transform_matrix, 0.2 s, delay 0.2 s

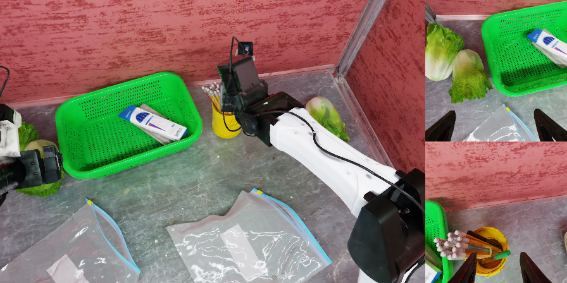R 538 -155 209, 82 -13 -56, -15 -99 1, 49. L 396 304 224, 63 0 -77, 0 -100 1, 93. Camera 66 -7 750, 52 -9 -85, -16 -99 0
right matrix: 0.559 -0.153 0.815 0.538 -0.076 -0.988 -0.134 -0.155 0.826 0.013 -0.564 0.209; gripper: 0.049
left matrix: 0.773 0.002 0.634 0.396 0.005 -1.000 -0.004 0.304 0.634 0.006 -0.773 0.224; gripper: 0.093

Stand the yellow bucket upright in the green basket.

right matrix: 0.545 -0.246 0.801 0.547 -0.125 -0.969 -0.213 -0.169 0.829 0.016 -0.559 0.202; gripper: 0.048
left matrix: 0.774 0.001 0.633 0.396 0.005 -1.000 -0.004 0.304 0.633 0.006 -0.774 0.224
